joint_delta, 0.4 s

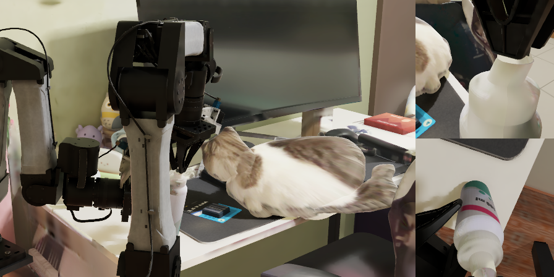R joints 28 92 86 -81 -8 24, 245 -72 184, -2 15 -99, 8 -99 -16, 16. L joints -51 99 10 81 -8 6, 247 -41 108, 72 -68 -14, -69 -71 -12, 41. Camera -550 -797 578, 73 61 -30, 64 -77 0

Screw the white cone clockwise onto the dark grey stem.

R500500500495499595494 L499497501495497499488
